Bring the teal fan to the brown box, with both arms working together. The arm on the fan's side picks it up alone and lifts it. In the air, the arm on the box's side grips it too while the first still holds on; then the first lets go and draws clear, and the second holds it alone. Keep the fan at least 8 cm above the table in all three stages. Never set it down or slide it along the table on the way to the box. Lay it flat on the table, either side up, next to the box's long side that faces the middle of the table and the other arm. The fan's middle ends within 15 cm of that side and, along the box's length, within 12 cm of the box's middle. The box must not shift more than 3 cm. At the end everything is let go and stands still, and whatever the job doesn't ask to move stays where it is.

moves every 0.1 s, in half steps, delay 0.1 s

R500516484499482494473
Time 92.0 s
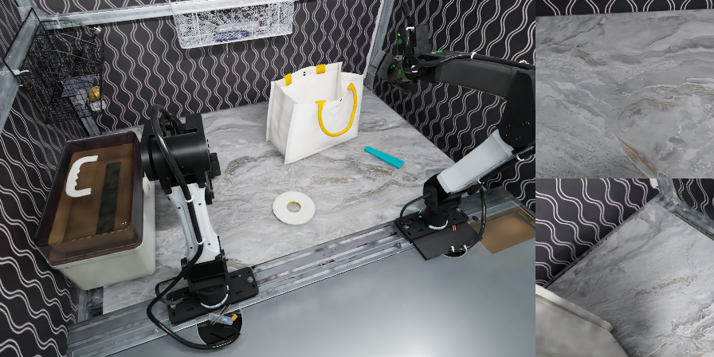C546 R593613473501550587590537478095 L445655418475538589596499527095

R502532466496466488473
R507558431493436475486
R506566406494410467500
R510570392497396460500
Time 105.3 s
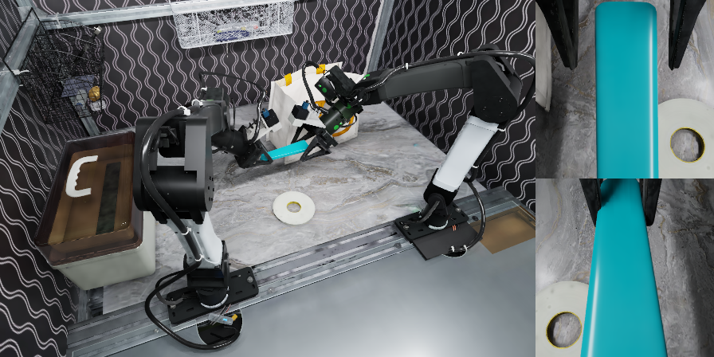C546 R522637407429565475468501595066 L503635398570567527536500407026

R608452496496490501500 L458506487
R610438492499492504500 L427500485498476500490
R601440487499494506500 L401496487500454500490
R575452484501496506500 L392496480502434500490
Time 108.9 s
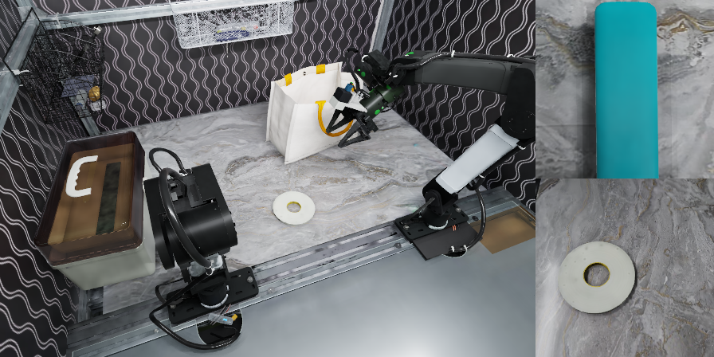C546 R545626409427563474467500594066 L449671384481568570596499527026

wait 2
L502502498500502500528
L502502498500502500528
L504502499500502500524
L508502501
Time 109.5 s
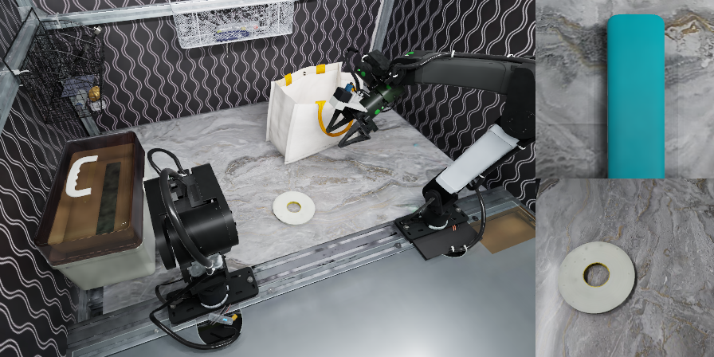C546 R545626409427563475467500594066 L448671384479568570596500529052

L508502501
L506502499
L506502499
L516500480485504494500
L521498459472502489500
L522458453464502487500
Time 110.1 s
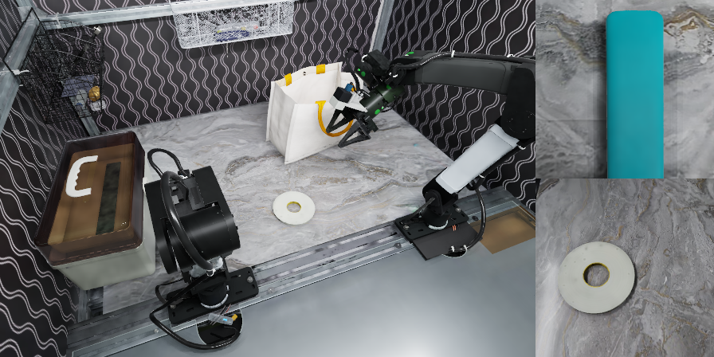C546 R545626409427563475467500594066 L449671382480570569596500528052

L515416460460502487500
L506398481473500493500
L504414485481500496500
L505464479483498496500
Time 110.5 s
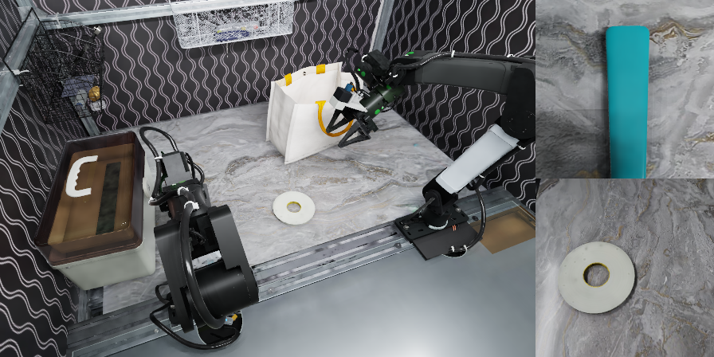C546 R545626409427563475467500594066 L450657380484578561596499527052

L502486482490498497500
L498484496
L491476507
L490472515507498505500
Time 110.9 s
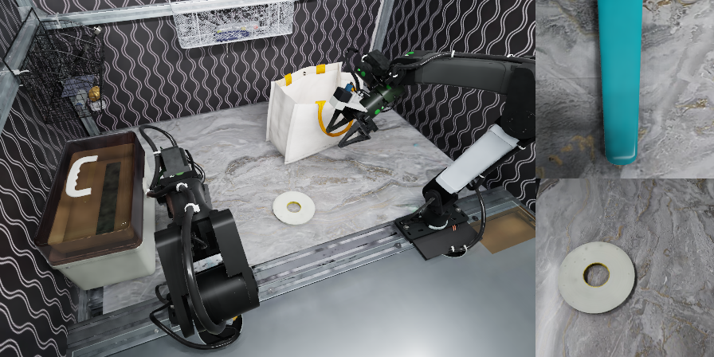C546 R545626409427563475467500594066 L452657376487584553596498526052

L486470518509498507500
L488472518509498507500
L490480513507498505500
L493488509
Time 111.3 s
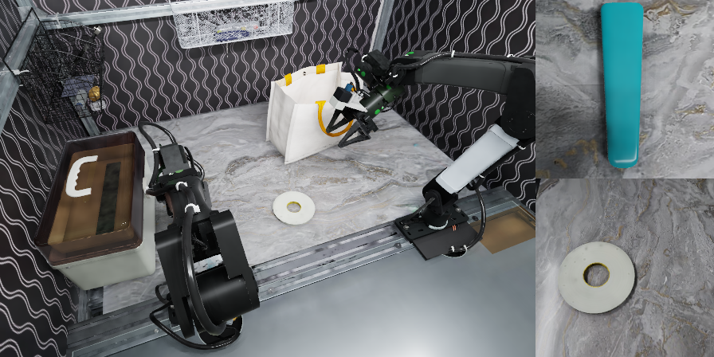C546 R545626409427563475467500594066 L451655377486582555596499527052

L495492507
L497496506
L499498504
hold
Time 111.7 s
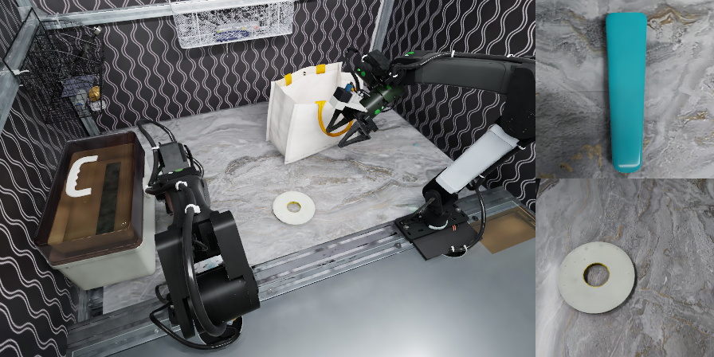C546 R545626409427563475467500594066 L451654377485582556596500527052

hold
hold
hold
hold
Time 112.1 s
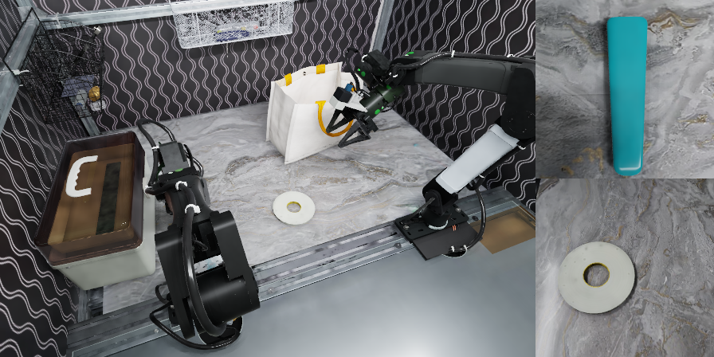C546 R545626409427563475467500594066 L451654378484581556596500527052

hold
hold
hold
hold
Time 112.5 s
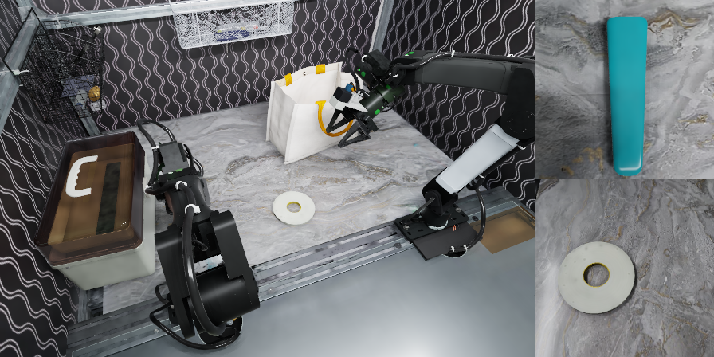C546 R545626409427563475467500594066 L451654378484581556596500527052

hold
hold
hold
hold
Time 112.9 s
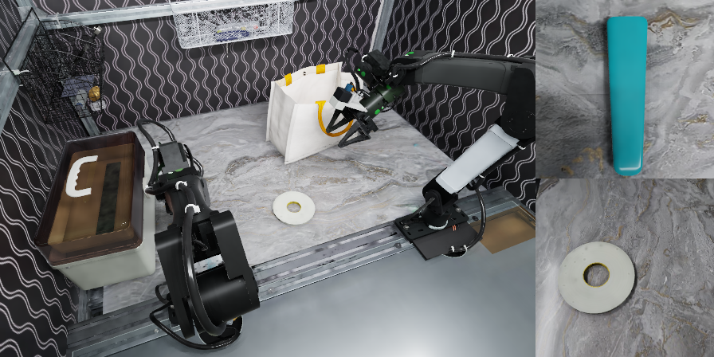C546 R545626409427563475467500594066 L451654378484581556596500527052

hold
hold
hold
hold
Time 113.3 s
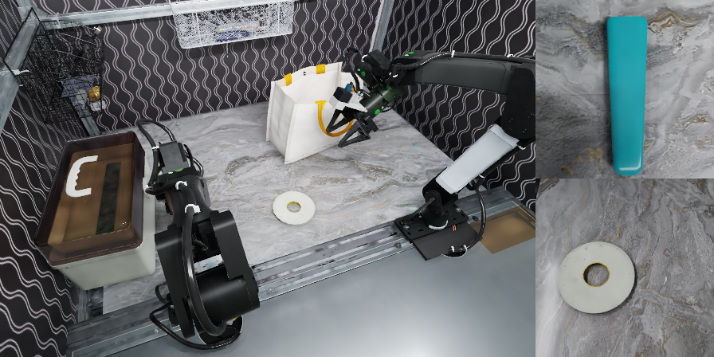C546 R545626409427563475467500594066 L451654378484581556596500527052

done
